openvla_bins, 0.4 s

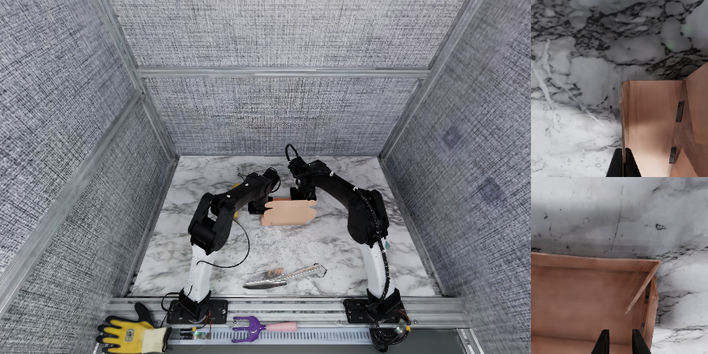R 146 119 964, -8 58 81, 99 -2 11, 17. L -20 156 967, -1 54 84, 100 -3 3, 2. Camera 881, 0 -64 -77

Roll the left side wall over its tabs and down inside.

120 125 132 132 119 136 48 128 129 128 128 128 128 0
